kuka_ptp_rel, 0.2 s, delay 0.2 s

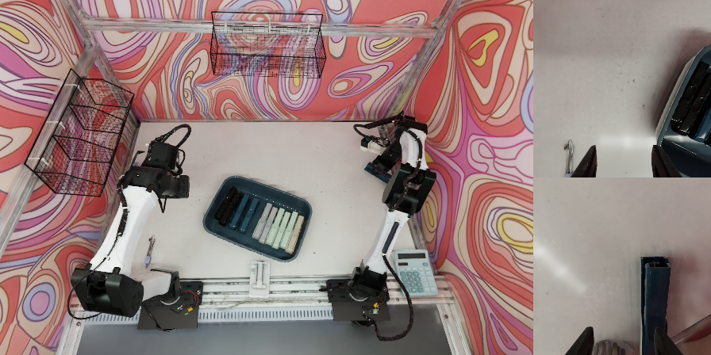R joints -21 136 125 -78 -7 -67, 438 -451 72, 5 11 -99, 72 -70 -4, 45. L joints -9 72 72 -66 -5 -8, 277 274 203, 40 1 -91, 0 -100 0, 44. Camera -156 26 980, 52 -3 -85, -2 -100 3

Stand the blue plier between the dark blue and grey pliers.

R: PTP_REL {A1 -0.56, A2 1.62, A3 2.55, A4 -1.01, A5 -0.14, A6 -1.34}
R: GRIP(45.6)
L: GRIP(45.4)
